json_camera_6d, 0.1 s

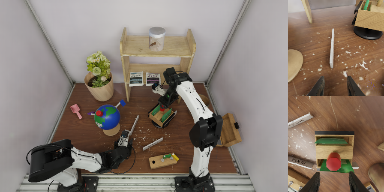R 123 49 853, -18 50 85, 68 -56 47, 47. L -92 258 859, 30 -38 87, 94 27 -21, 39. Camera 883, 0 -64 -77
{"right": {"position": [0.123, 0.049, 0.853], "rotation": [-0.710, -0.661, 0.243, 0.681, -0.558, 0.473], "gripper": 0.047}, "left": {"position": [-0.092, 0.258, 0.859], "rotation": [0.160, -0.882, -0.444, 0.939, 0.274, -0.206], "gripper": 0.039}}

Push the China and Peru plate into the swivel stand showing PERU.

{"right": {"position": [0.120, 0.050, 0.859], "rotation": [-0.710, -0.664, 0.235, 0.681, -0.562, 0.469], "gripper": 0.048}, "left": {"position": [-0.090, 0.255, 0.864], "rotation": [0.157, -0.882, -0.445, 0.937, 0.276, -0.217], "gripper": 0.040}}
